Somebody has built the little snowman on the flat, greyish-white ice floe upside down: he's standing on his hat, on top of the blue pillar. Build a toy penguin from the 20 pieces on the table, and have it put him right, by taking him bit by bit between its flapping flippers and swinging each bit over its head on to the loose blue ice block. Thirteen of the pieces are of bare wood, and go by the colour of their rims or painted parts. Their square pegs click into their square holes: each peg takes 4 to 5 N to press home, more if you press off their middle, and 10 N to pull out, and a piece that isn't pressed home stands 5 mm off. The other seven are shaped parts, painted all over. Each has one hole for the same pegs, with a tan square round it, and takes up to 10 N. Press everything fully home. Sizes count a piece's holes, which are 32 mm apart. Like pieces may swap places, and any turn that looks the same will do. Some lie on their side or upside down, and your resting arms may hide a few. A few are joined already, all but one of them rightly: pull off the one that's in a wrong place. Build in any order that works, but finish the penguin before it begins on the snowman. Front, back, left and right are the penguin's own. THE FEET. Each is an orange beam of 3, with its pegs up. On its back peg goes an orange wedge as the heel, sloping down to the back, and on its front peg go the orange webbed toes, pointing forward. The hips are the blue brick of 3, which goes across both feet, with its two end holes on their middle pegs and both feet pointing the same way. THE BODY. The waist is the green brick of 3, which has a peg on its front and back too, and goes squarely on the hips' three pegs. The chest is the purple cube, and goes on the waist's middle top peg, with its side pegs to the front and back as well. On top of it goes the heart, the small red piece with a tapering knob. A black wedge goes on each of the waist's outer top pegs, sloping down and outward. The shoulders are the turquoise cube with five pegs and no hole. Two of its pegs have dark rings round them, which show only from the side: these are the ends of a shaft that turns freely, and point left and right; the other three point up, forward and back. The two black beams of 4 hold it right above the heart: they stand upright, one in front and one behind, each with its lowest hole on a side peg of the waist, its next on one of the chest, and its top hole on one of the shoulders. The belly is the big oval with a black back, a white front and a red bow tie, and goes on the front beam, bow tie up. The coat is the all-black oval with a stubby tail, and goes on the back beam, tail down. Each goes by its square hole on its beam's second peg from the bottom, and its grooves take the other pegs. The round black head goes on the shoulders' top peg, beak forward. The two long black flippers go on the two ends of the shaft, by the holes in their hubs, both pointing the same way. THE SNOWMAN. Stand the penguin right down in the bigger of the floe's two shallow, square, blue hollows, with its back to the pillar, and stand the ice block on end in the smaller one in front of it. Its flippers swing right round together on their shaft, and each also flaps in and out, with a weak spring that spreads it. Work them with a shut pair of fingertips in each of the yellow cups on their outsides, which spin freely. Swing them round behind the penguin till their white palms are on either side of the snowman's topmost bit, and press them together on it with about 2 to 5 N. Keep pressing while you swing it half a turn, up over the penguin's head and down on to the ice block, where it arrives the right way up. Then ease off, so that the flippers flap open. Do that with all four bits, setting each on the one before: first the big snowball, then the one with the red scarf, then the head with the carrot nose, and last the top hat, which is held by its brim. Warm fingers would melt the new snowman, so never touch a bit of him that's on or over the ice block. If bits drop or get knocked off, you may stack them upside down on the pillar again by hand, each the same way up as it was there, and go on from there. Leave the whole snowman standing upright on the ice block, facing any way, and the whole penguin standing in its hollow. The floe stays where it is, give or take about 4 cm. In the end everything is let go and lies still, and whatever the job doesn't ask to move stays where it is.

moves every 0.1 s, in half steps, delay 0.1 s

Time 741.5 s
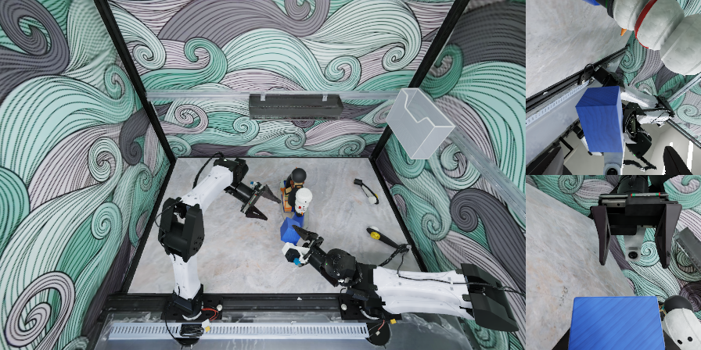C548 R521666334435511575545426550052 L507660351583540462554425539079

R485430516512504526490 L497480476483498502500
R483436517511504522490 L497480476486498502500
R486440517510504521490 L499478477487498500500
R491444513510502521490 L499478480489498499500
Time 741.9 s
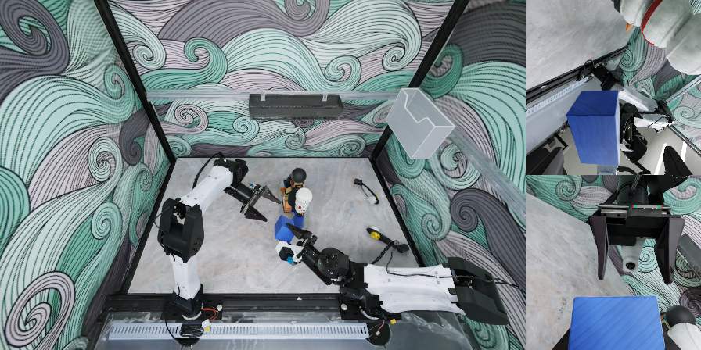C548 R517664334435508576547427549052 L507660350583540461555428543079

R495446515509502519490 L499480480489500499500
R495448515510502518490 L499482480490500498500
R493448517509500516490 L498482483492500499500
R492450515509500516490 L500482484493500498500
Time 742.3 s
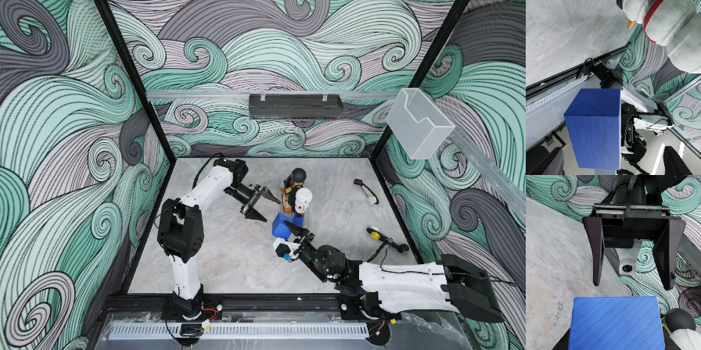C548 R515663337436507577549427547052 L507660350583540461555429545079

R498452510509500516490 L500482484493500498500
R500452506509498516490 L500482484493500498500
R503452503509498516490 L500482484493500498500
R503452503509500516490 L500482484493500498500
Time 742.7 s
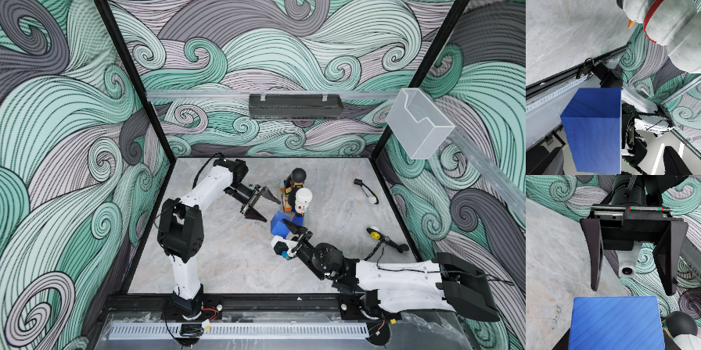C548 R514663338436507577549427547052 L506659350583540461555429545079

R504452502509500516490 L500482484493500498500
R504454502507500515490 L500482484493500498500
R504454502507500515490 L500484487
R504454502507500515490 L499486490
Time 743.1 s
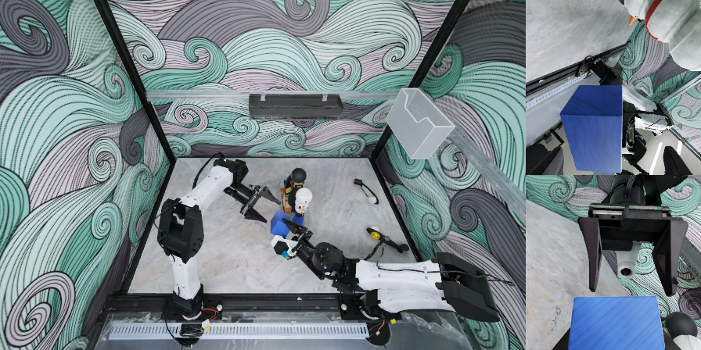C548 R514663338436506577550427547052 L506659349583539460555430546079

R504454502507500515490 L500492494
R504456502507500515490 L500496497
R504456502507500515490
R504458502507500515490
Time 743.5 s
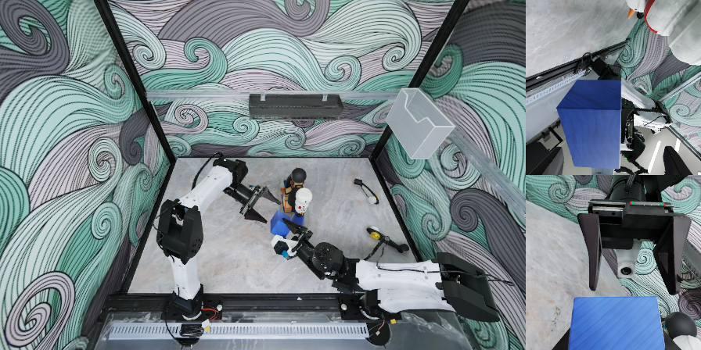C548 R514662338436506577550427547052 L506658348583538459555430547079

R504460502508500512490
R504462502508500512490
R504464502506500510490
R504464502506500510490
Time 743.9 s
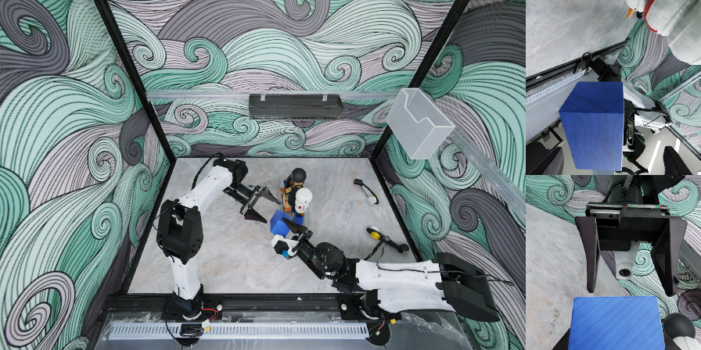C548 R514662338436505577551428547052 L506658348583538460554430547079

R504464502506500510490
R506466500506500510490
R506466500506500510490
R506466500506500510490
R506466500505500512490
R506466500505500512490
R506470500505500512490
R504472502505500509490
R504474502505500509490
R504476502504500507490
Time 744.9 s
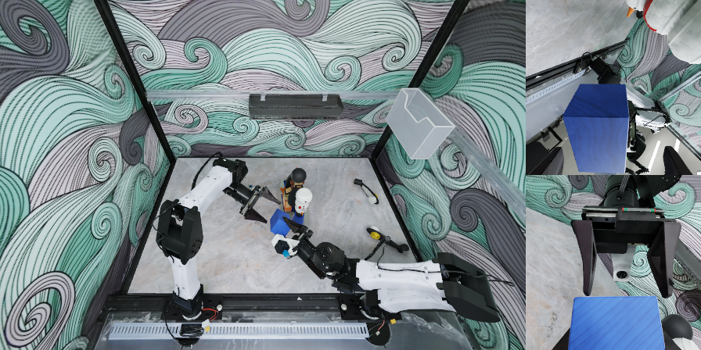C548 R514660338436503577552428546052 L506657348583538460554430547079

R503476500504500507490
R503476500504500507490
R503476500504500507490
R503476500504500507490
R503476500504500507490
R504478499504500507490
R504478499504500507490
R503482500502500506490
R503488500
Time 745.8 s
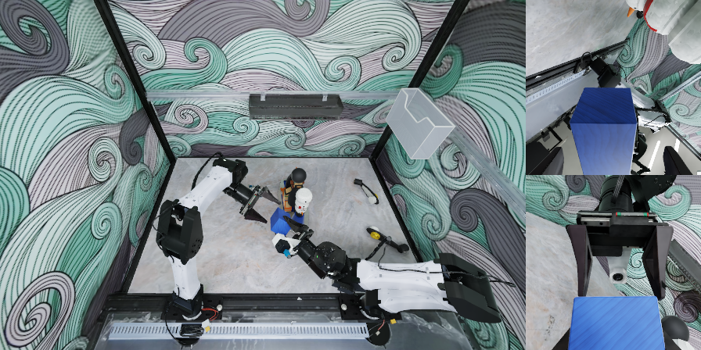C548 R514659338436501577553428545052 L506657348583538460554430547079

R503492500
R503492500
R503492500
R503492500
R501494502
R501494502
R501494502
R501494502 L507504496
R502494499 L513508491
R500494500 L521510490
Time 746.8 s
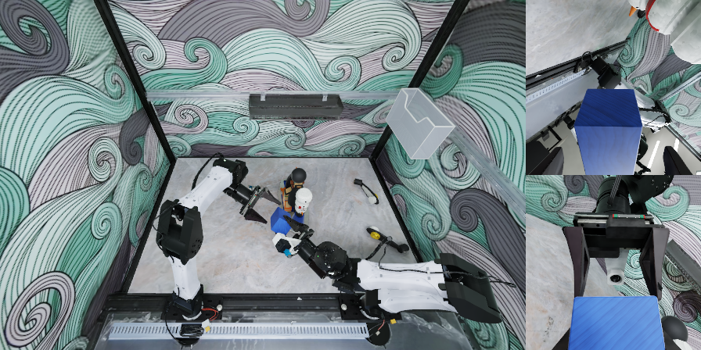C548 R514658339436501577554429545052 L507658347583538459555431548079

R500494500 L520508496505500496500
R502494499 L520506501506498495500
R502494499 L515506505506498495500
R502494499 L515506505507498496500
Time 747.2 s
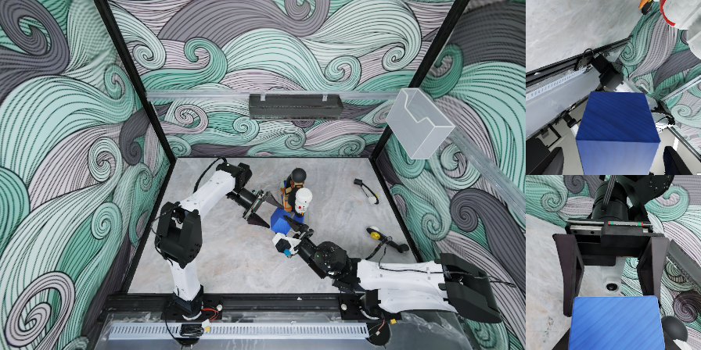C548 R514658339436501577554429545052 L509659344583537458555432548079

R502494499 L518504506509498495500
R500496500 L518504503509500495500
R500496500 L515502505507500496500
L509500511506498495500
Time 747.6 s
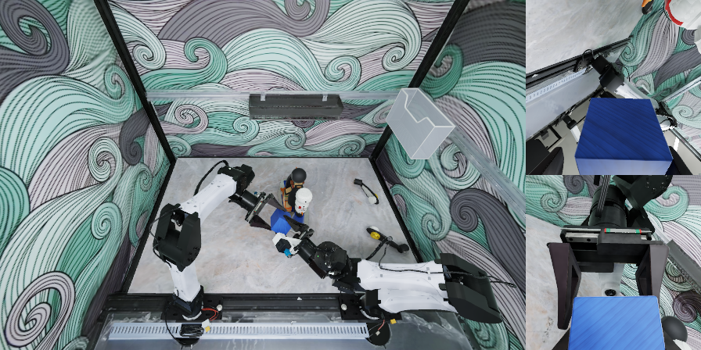C548 R514658339436500577554429545052 L511661343583537458555432548079

L505500512505498496500
L504498510505498496500
L504496510506498498500
L504496510507498496500
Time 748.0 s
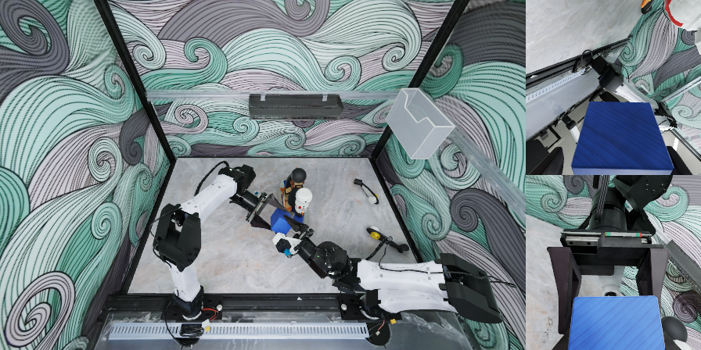C548 R514658338436500577554429545052 L512661343583537458555431548079

L502498509507500496500
L502498509506500498500
L502498509506500498500
L502498509506500498500
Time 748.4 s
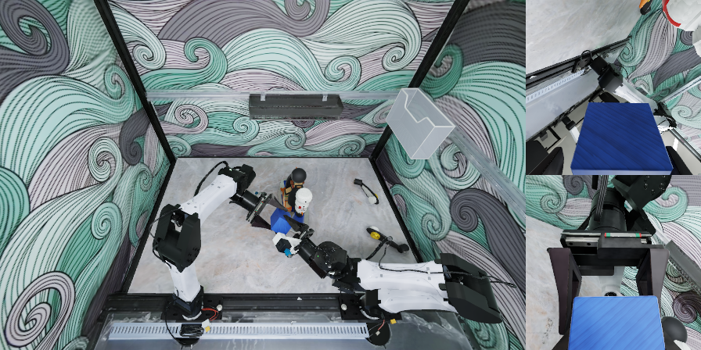C548 R514657339436500577554429545052 L512661343583537458554431548079

L502498509506500498500
L502498509506500498500
L502498509506500498500
L502498509506500498500
L502498509506500498500
L501498507
L502498506
L501498504
hold
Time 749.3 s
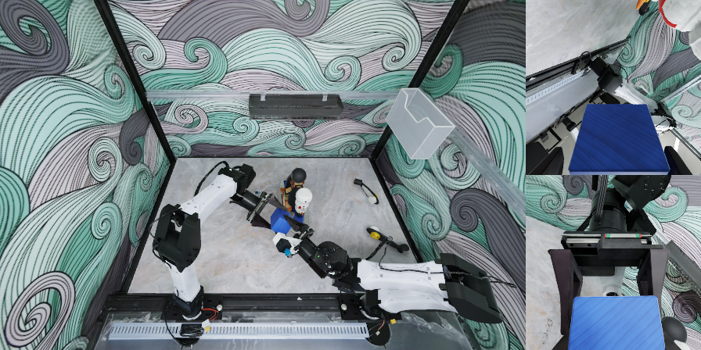C548 R514657339436500577554429545052 L512661343583537459554430547079

hold
L506500500
L511502498
L511502498
L515504495
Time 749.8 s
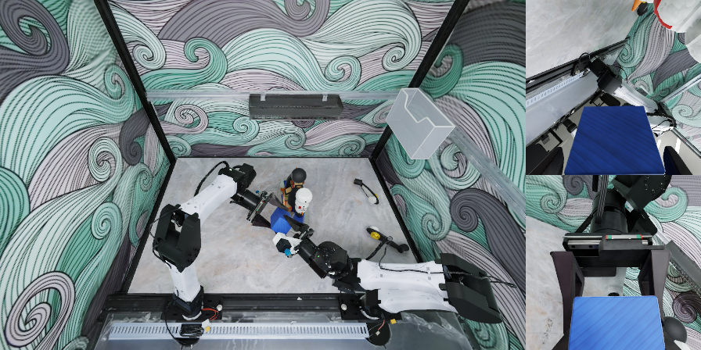C548 R514657339436500577554429545052 L513661344584537459553429546079

L515504493
L511506491
L506506492
L500504494
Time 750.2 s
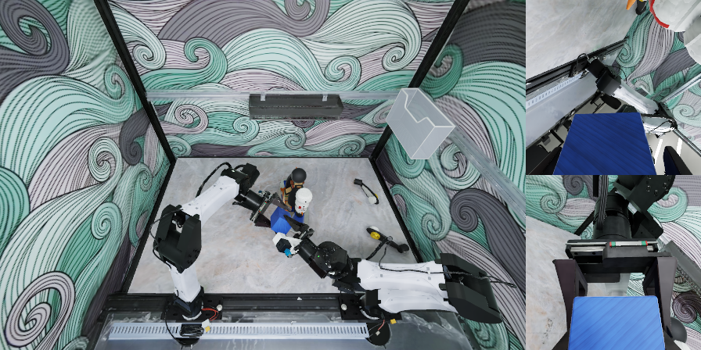C548 R514657339436500577554429545052 L515661344584537459553428545079

L499504496
L498504494
L498504494
L498504494
L498504494
L498504494
L498504494
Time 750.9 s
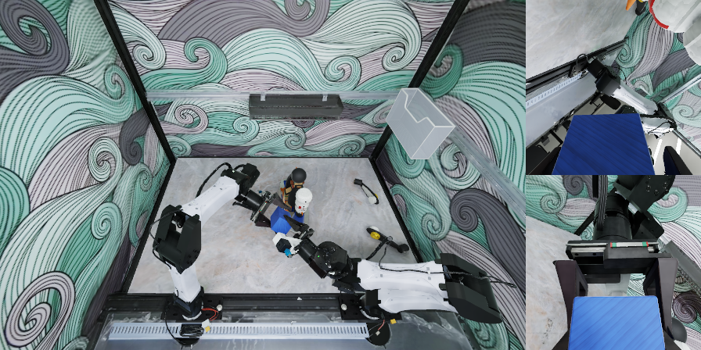C548 R514657339436500577554429545052 L515661344584536460553428545079

L499504496
L500504497
hold
hold
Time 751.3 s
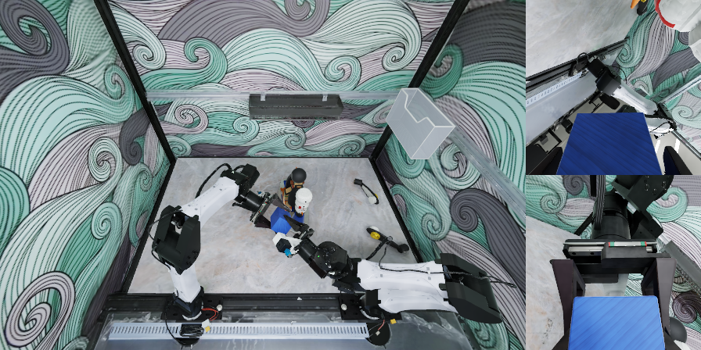C548 R514657339436500577554429545052 L515661343584536459553429547079

hold
hold
L499502498500500500460
L500500500500500500460
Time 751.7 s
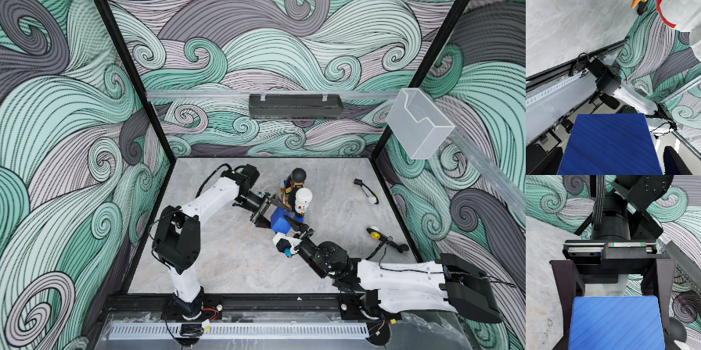C548 R514657339436500577554429545052 L515661343584536459553429547069

L500500500500500500460
L500498500500500500460
L500498500500500500460
L500500500500500500460
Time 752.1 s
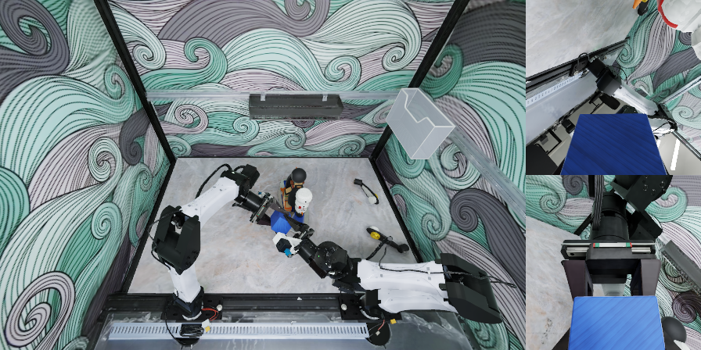C548 R514657339436500577554429545052 L515661343584537459553430547052

hold
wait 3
R500500500500500500518
R500500500500500500518
R500500500500500500516
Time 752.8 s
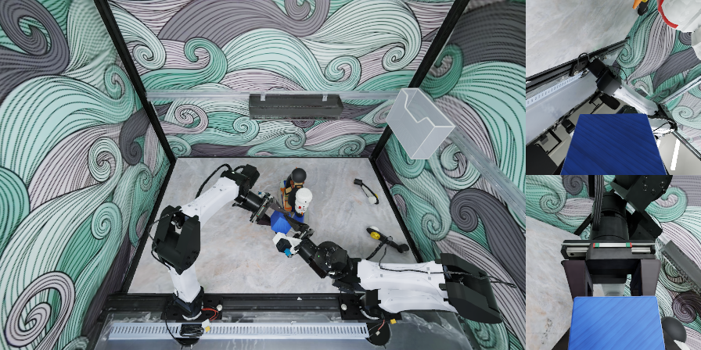C548 R514657339436499577555429545060 L515662343584537459554430547052

R500510500
R500520500498500494500 L501496502
R500520500498500494500 L501496502
R509520492498500494500 L501496502
R515520484498500494500 L501496502
R525520473498500494500 L501496502
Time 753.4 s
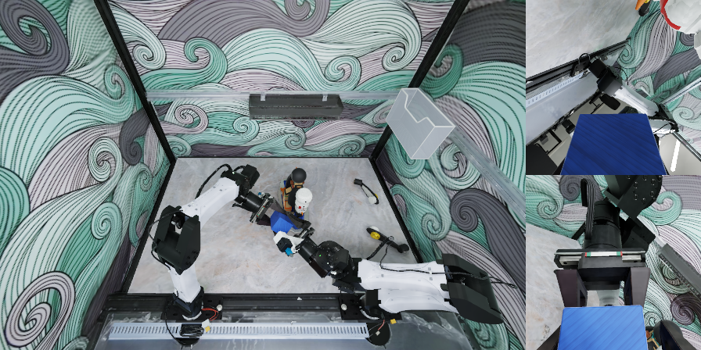C548 R514655338436497576556430544068 L515662343583537459554430547052

R530524471498502494500 L500496503
R532528475498504491500
R529534485496508490500
R528538492497510487500
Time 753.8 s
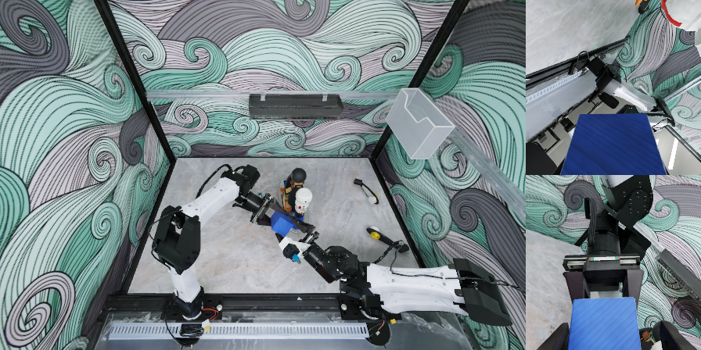C548 R517652333433494574556431546069 L515661342584536459554430548052

R527540495497510487500
R527542495497510487500
R527542495495510485500
R522548492496508483500
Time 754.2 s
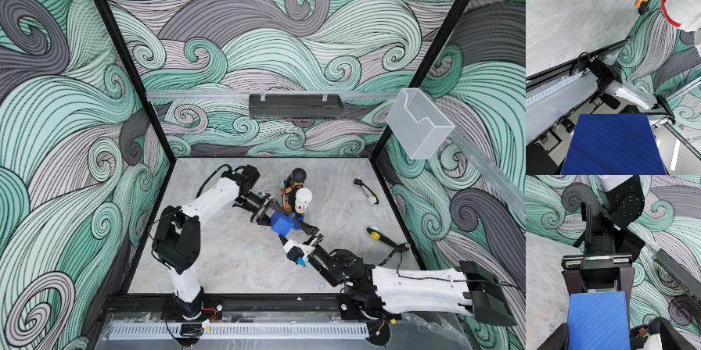C548 R519651331434492575559433545069 L515662342583537459554430546052

R515556495496506480500
R510562499494506478500
R505564503494506478500
R504560502494504478500
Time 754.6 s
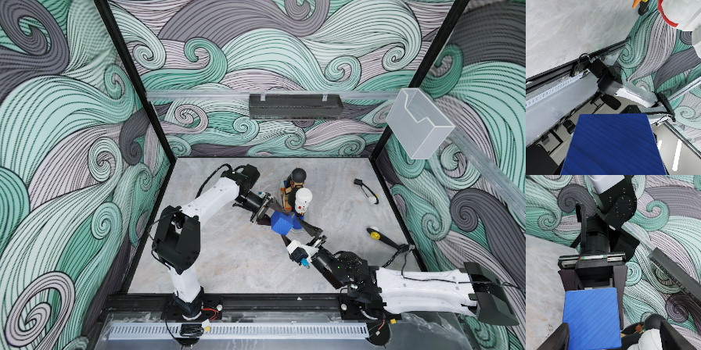C548 R521650330435491575560433544069 L515662343583537459554429546052

R503560500494504478500
R503560500494504478500
R503558500496504480500
R503556500496504480500
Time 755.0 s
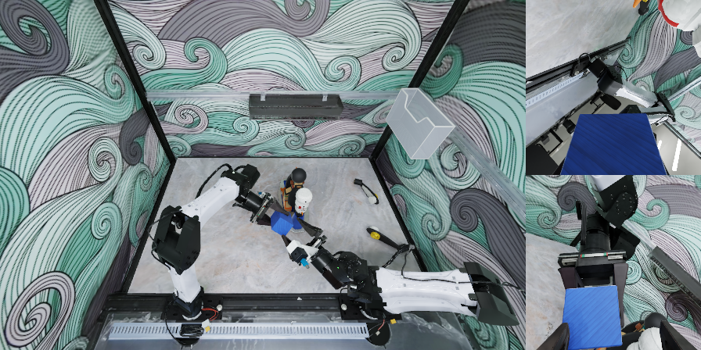C548 R521650330435492576560433544069 L515661343583537459554429546052

R503556500496502480500
R503556500496502480500
R503556500496502480500
R503556500496502480500
R503556500496502480500
R503556500496502480500
R502548499496502483500
R500532500498502489500
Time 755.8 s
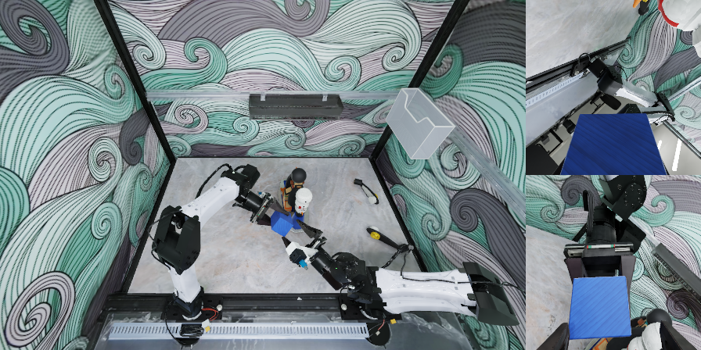C548 R522653330435495576558431545069 L515661343583537459554429546052

R501522502499502493500
R501514502
R501508502
R500506500
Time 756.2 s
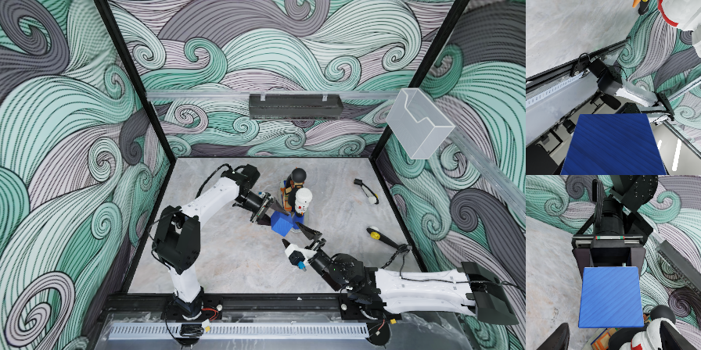C548 R522657330435498576555429545069 L515661343583537459554429546052

R500504500
R500504500
R498504501
R498504501
R500504500
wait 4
R505508503499504496500 L498502504504500499490
R514512507498504491500 L498502510507500496490
R532524512497506481500 L493504522518500493490
R550530518499510474500 L489506536528500489490
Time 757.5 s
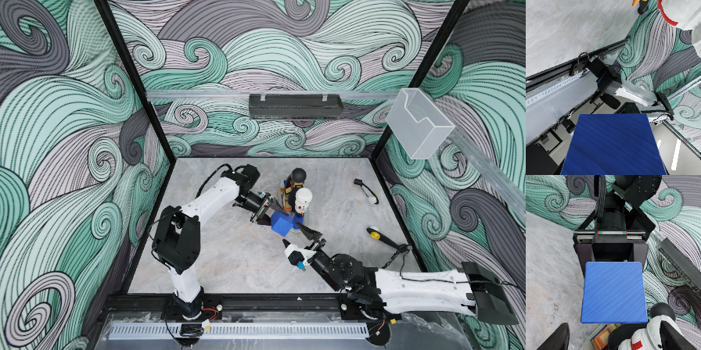C548 R523658330436500577553428545069 L515661343584537459554429546052

R565542523495512467500 L485510550538500483490
R572556525492512460500 L486512557544502480490
R561558521490508461500 L491510550542502482490
R560564520486506459500 L491508550544504483490
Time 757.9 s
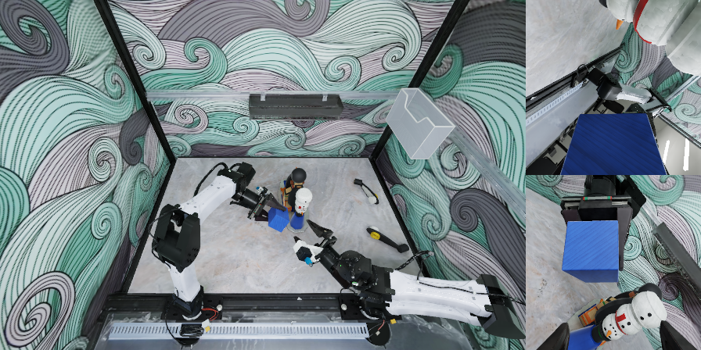C548 R533660334443508582549423541069 L513663348586537465549421537052

R560568517480506459500 L491506550545504482490
R556564515480504462500 L489506549544504483490
R559556513475502468500 L488508550545502485490
R561546513474502473500 L488506550547502484490
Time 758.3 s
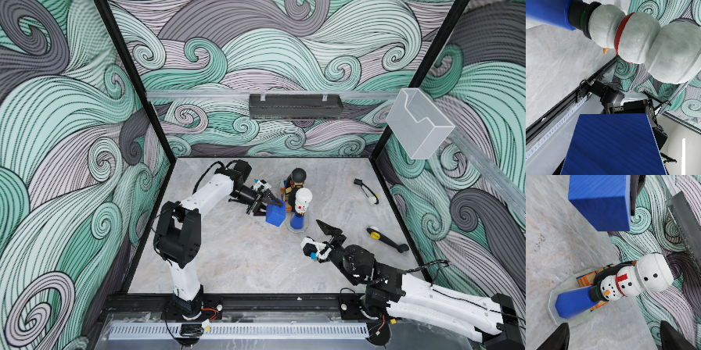C548 R544669338452524585537418544069 L511664354588536470544413523052

R557536511473502478500 L488506550547502484490
R556536510471500482500 L489508552547502484490
R555540508467498486500 L488510553546504486490
R555538508468498491500 L489510552546504486490
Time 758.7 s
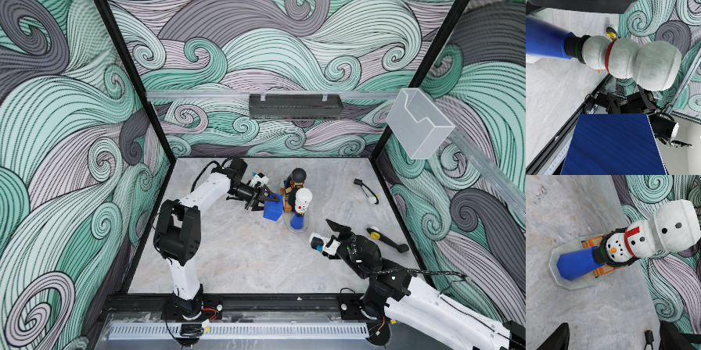C548 R556676343463540584532421552069 L509665361591535476538408507052

R551536506468496496500 L488508553548502488490
R546536505467494502500 L488504553549502487490
R542534506467494505500 L489502552549502487490
R536534511467492510500 L487506556552502487490
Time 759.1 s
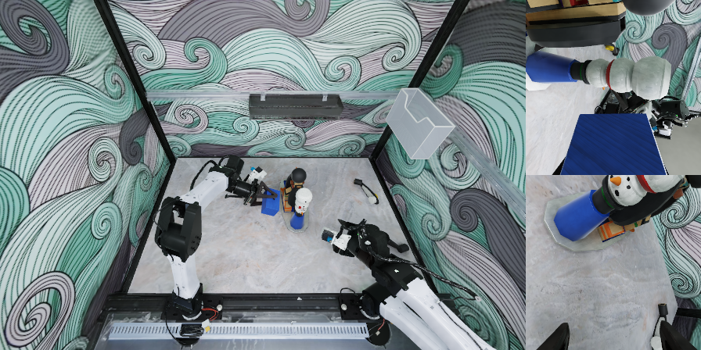C548 R570684346473555579534429561069 L507666367592534482533406491052

R531532518466490516500 L487506561555502487490
R520520520473488518500 L489504555549502489490
R489510539477478522508 L487502556552502490490
R462498557480470525508 L487500559555502490490
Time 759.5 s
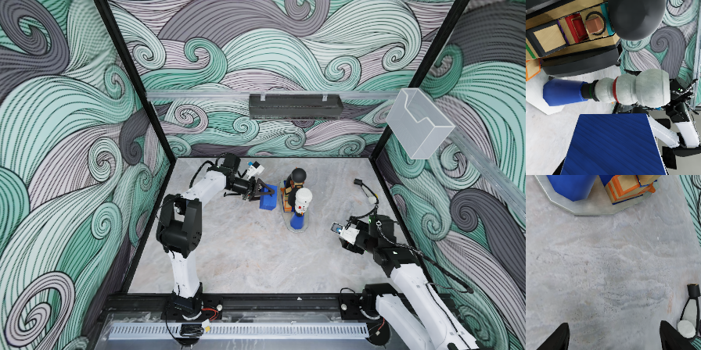C548 R580692350475570567540444573070 L505668374594533488529408475052

R459490562487472525505 L488498553552502490490
R461486574490476528508 L487500556553500491490
R460482577491476529508 L486500557554500493490
R462480575491478529500 L488500553552500492490
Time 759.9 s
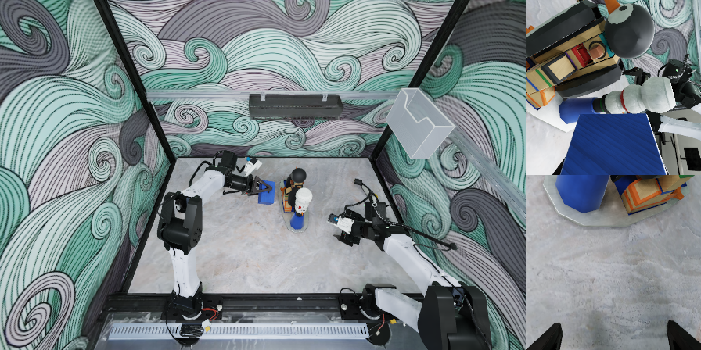C548 R576697357464576553536459584080 L503669379595531493526412460052

R460486577489480530508 L486504557553500494490
R459492575485480532508 L486502560556500494490
R463492567485482532500 L486500557553500494490
R464496565479482534507 L484498558556500494490
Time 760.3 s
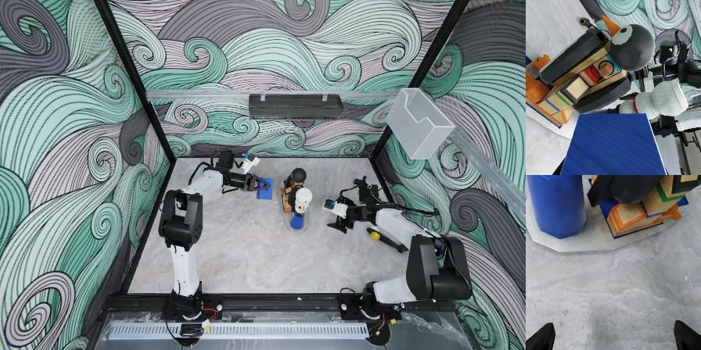C548 R571698372450576543533471590091 L501671386596529499524421443052

R463500561476484537507 L484496561559498494490
R465500554476486534500 L486496557554498495490
R466504546475486535500 L484496564560498496490
R467502542473488536500 L482498568564498498490
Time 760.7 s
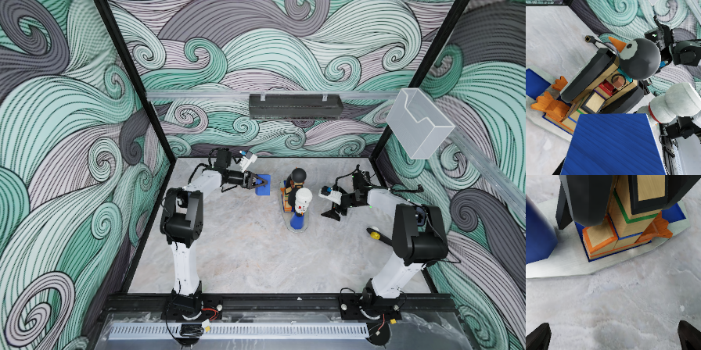C548 R568700385440573533530483594098 L499673393596527505522432430052

R471498533476490534500 L479498576571496499490
R476498521478492530500 L476498579574496500490
R483492499483494523500 L477496581577496500490
R488488492487496519500 L477496581578494501490
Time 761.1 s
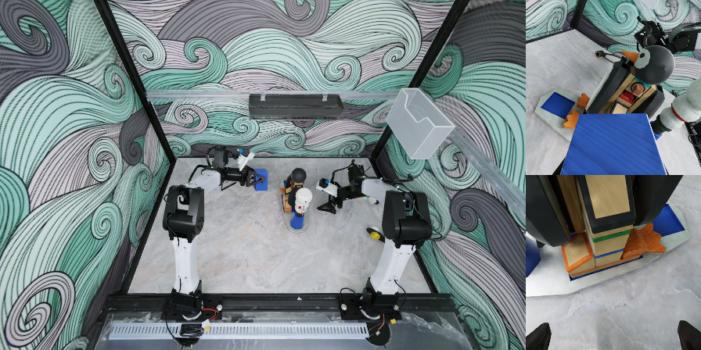C548 R564702393432569525527492596098 L497675402597523511522451416052

R491490487489496515500 L477494581576494503490
R492492488491498513500 L477494581578492504490
R493492492492498512500 L502496575569496504490
R495492494493498514500 L528500566561498503490
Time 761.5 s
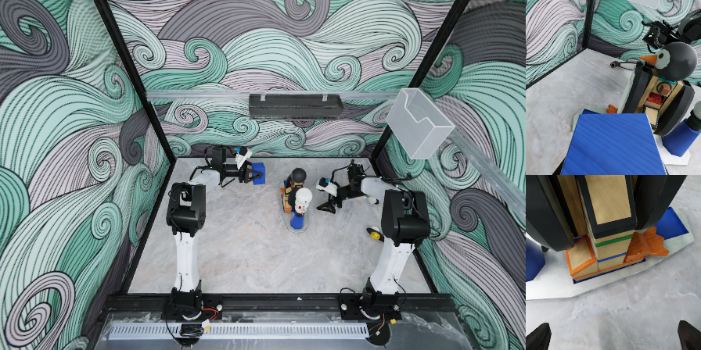C548 R564701393431568523527495596098 L494677411597519517522475406052

R495492494493498514500 L559504552545502503490
R495492494493498514500 L579506540534504502490
R495492494492498512500 L593508531527504503490
R495492494492498512500 L566504527523500502490
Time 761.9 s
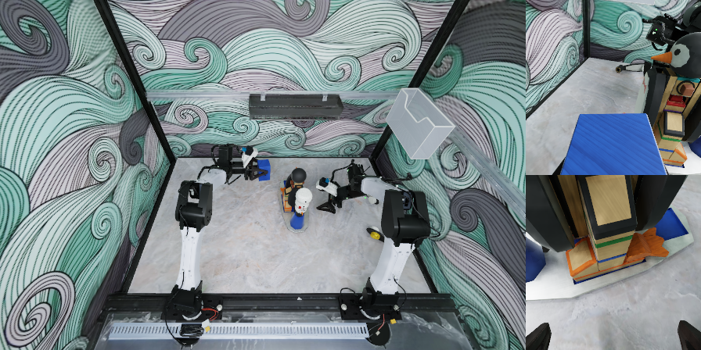C548 R564701393430568523527495596098 L501679417597516516518488402052

R495494494494500511500 L560508530518498503490
R495496494495500510500 L563510533517498501490
R495496494494500508500 L572512538515498503490
R496498493494500508500 L557514530511496504490
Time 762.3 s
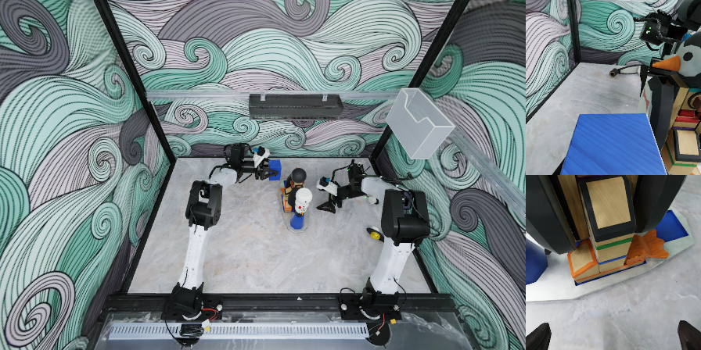C548 R564701393429567522526496596098 L514680419598515509510494401052

R496498493495500507500 L566518525507498502490
R498498494495500507500 L563518524507496502490
R496498493495500507500 L562518529507496502490
R496498493494500508500 L552518526505494503490
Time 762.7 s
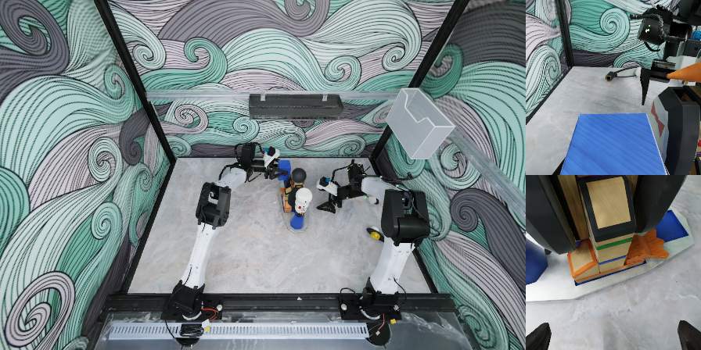C548 R564701393429567522526496596098 L525682420599514504505496400052

R496498493495500507500 L539522524504494502490
R496498493495500507500 L528524523504492502490
R496498493494500508500 L518526524504490502490
R496498493494500508500 L515526524505490503490
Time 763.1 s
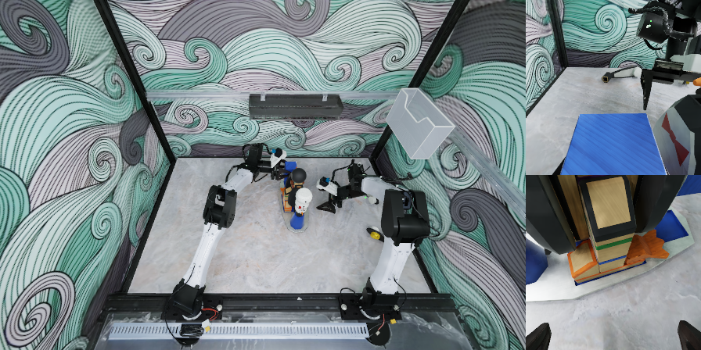C548 R564701393429567522526496596098 L532685421599515501502495400052

R496498493494500508500 L512518524507490502490
R496498493495500507500 L511514519508490501490
R496498493495500507500 L509516519510490502490
R496498493495500507500 L509518519510490502490
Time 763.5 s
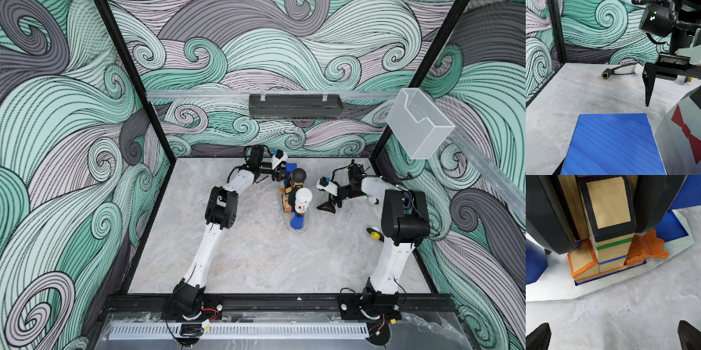C548 R564701393429567522526496596098 L533688421599515501502494400052

R496498493494500508500 L507522520511490501490
R496498493494500508500 L506518519511490501490
R496498493495500507500 L504510520511490501490
R498498494495500507500 L506502519513490500490
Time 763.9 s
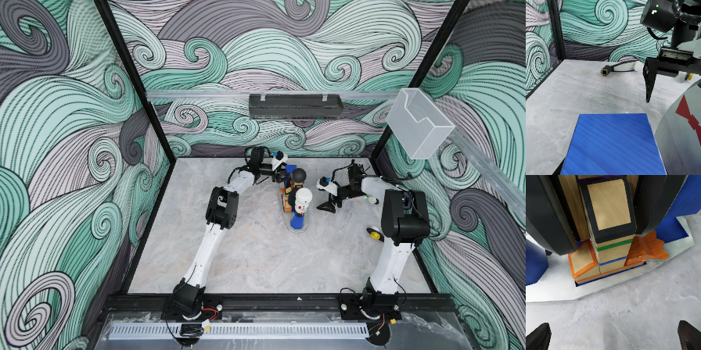C548 R563701393429566522526496596098 L533691421599516501502492400052

R498498494495500507500 L506502519513490500490
R498500494495500507500 L506502519513490500490
R498500494495500507500 L506502519513490500490
R498500494497500505500 L506502519513490500490
R498500494495500504500 L504502517511492501490
R498500494495500504500 L503504513508494501490
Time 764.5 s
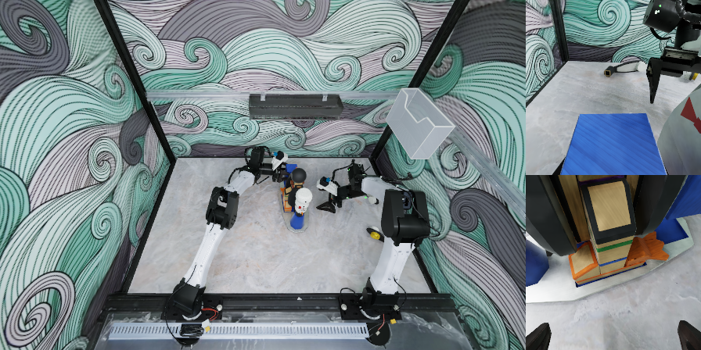C548 R563700393428566522526496596098 L534690422599516503504495400052

R498500494494500505500 L501506507506496500490
R498500494495500504500 L501500507504496499490
R498500494495500504500 L501498504504498499490
R498500494495500504500
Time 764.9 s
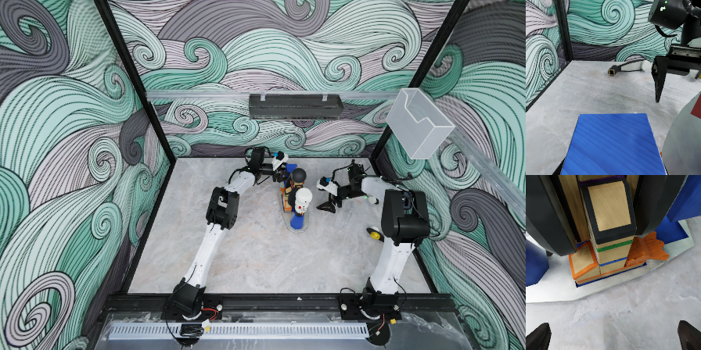C548 R563700393428566522526496596098 L534691423599516505506497400052

R499500496495500504500
R498500494495500504500
R499500496495500504500 L501508502
R499500496497500505500 L501514502503498497490
R499500496497500505500 L503524500
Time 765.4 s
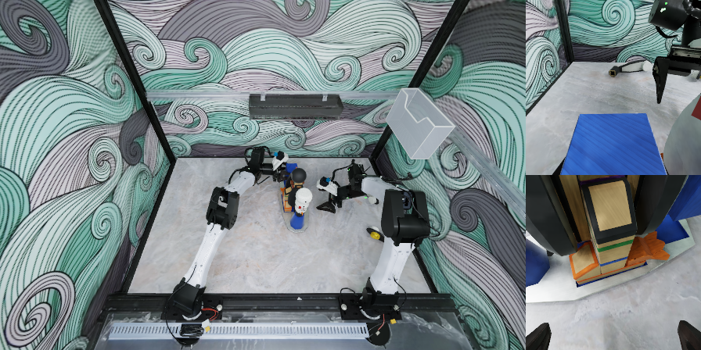C548 R563700393428566522526497596098 L534691424599515506506498400052

R499500496 L503532500502498496490
R499500496 L503528500
R497500497 L501526502
R499502496 L501516502
